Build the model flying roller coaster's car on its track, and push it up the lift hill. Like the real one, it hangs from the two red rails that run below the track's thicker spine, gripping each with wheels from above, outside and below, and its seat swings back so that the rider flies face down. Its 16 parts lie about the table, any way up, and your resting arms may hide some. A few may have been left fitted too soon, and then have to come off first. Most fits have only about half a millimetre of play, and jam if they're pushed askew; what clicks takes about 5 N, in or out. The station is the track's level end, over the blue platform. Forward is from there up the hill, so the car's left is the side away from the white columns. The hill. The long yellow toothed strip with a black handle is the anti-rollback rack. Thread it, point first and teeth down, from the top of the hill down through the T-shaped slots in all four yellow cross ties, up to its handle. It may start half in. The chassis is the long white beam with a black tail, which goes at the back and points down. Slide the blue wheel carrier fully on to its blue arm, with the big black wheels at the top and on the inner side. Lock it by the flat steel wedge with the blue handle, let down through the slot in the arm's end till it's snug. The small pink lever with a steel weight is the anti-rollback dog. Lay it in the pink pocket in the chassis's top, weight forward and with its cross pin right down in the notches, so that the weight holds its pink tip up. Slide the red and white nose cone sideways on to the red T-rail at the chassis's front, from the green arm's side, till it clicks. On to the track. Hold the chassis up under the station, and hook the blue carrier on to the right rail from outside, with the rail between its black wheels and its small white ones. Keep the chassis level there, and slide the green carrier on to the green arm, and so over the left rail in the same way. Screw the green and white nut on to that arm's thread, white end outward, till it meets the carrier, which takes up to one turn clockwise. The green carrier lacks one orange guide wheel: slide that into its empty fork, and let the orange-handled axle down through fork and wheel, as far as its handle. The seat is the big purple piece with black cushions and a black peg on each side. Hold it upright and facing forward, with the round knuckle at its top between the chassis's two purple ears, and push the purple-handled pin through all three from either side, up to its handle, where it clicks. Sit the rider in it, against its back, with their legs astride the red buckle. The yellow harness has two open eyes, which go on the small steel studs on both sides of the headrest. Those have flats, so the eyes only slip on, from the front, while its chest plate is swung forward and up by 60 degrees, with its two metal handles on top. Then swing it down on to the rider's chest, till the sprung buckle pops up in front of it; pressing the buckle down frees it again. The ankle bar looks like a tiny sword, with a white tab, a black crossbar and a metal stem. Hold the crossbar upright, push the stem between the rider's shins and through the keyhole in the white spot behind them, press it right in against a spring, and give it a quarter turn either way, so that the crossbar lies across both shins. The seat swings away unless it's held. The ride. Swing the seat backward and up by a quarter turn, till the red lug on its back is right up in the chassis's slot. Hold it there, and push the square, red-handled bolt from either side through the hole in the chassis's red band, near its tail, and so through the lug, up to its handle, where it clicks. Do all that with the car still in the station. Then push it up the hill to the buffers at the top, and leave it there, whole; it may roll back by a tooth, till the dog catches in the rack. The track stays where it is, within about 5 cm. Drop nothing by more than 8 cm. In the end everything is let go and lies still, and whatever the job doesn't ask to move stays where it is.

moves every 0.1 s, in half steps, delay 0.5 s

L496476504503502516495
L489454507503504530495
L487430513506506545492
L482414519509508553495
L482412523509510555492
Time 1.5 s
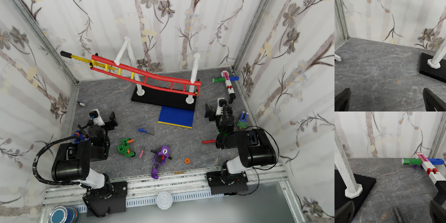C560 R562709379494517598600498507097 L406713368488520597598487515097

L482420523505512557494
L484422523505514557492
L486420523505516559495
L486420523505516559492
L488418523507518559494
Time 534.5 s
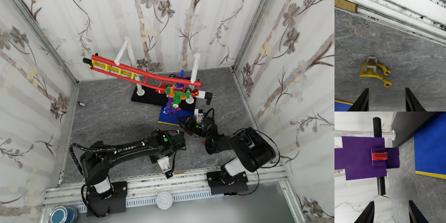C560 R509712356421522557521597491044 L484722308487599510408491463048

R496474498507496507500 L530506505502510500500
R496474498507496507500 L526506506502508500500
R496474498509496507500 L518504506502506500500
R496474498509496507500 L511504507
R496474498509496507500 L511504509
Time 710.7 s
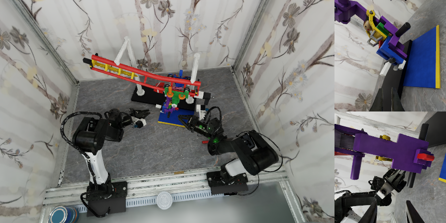C560 R510699352415503552517596522038 L469713370589507545520582446010

R535602423475460442500 L497496512454460470500
R535594419475458444500 L497500510452460470491
R538590413475458446500 L499500510453458468491
R542584409474458448500 L499504510453458468500
R542578405472458449500 L499508510453458468500
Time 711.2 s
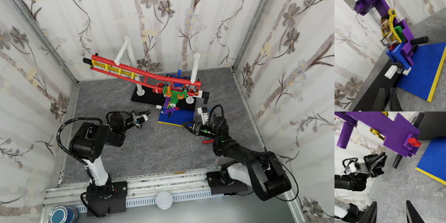C560 R517707345413526541543580541038 L471708368580508559544560433009

R542568405472456451500 L497510512453458468500
R544564408472458451500 L495512510455458468500
R548560410472458451500 L497512510455458466500
R550556408472460449500 L497514510455458466500
R552550410472460449500 L499512510455460466500
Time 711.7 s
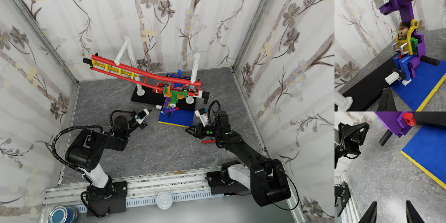C560 R522713341418549528555559559038 L473705367569510572565534432000

R552544410474460450500 L499508512455460466500
R552538412474460452500 L503502514457460466500
R554534412472460451500 L505500514457462468500
R554530414472458451500 L501504514468470477500
R554526414472458449500 L495508512479478486500
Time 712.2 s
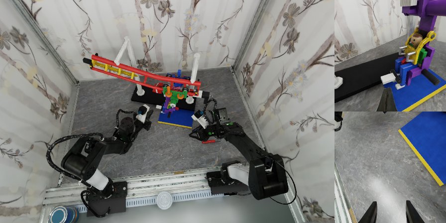C560 R527717337428568516553538576038 L475705366557518581581503442000

R554522416472458449500 L491510511488484495500
R556518417472460449500 L495506510494490497500
R559514421474460450500 L499498510498492500500
R563512423474462450500 L501494510500494500500
R565508427474462448500 L501494510500494500500
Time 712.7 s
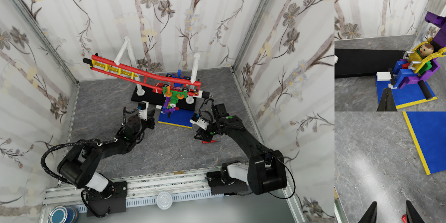C560 R533719337443582510543519588038 L477704367548526584588479457000

R566506432474462448500 L503492510502494498500
R564504433474462448500 L503490510502494498500
R564504433474468452500 L503490510502494498500
R560504431472474455500 L503490510502494498500
R556504431469480461500 L503490510502494500500
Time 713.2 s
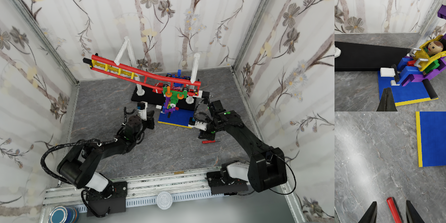C560 R538718338464593510522498597038 L476706367545530584589477461000

R550504432467482463500 L503490510
R548506432467484467500 L505490510
R546506432467486467500 L505488510
R546506430467486467500 L505488510
R542506429464490471500 L505488510
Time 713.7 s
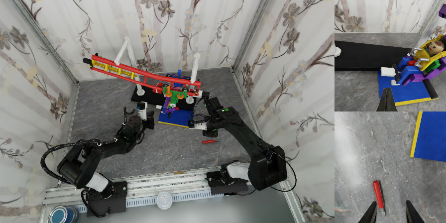C560 R543716341482597515503485599038 L475706367545530584589476461000

R539510425462494475500 L505488510504496498500
R537512423462498479500 L505488510504496498500
R535514421460500480500 L505486510504496498500
R533514421459500482500 L505488510
R531514420459500482500 L505488510
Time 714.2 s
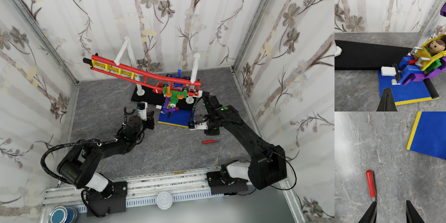C560 R546714343490598518493481598038 L475707367544530584589476462000

R531514420459502482500 L505488510
R531514420459502482500 L505488510
R531514420459502482500 L505488510
R531514420459502484500 L505488510
R531514420459502484500 L503490508
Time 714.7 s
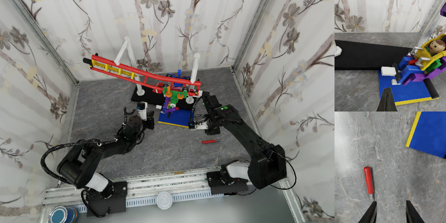C560 R546714343492598519490480598038 L475707367544530584589476462000

R531514420459502484500 L501498506
R529514420459502484500 L500502504
R529514420459502484500 L502504502
R529512422461502485500 L502504502
R529510424463502485500 L502504502
R529508426465502485500 L502504502
